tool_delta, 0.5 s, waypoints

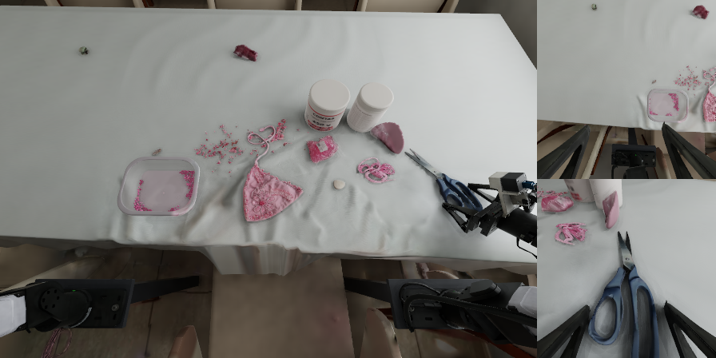R 484 540 165, -42 55 72, 86 0 51, 92. L -469 238 193, -2 88 48, 100 1 2, 92. Camera 554, -1 93 37, 100 1 0

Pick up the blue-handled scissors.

R500500500500500500460 L500500500
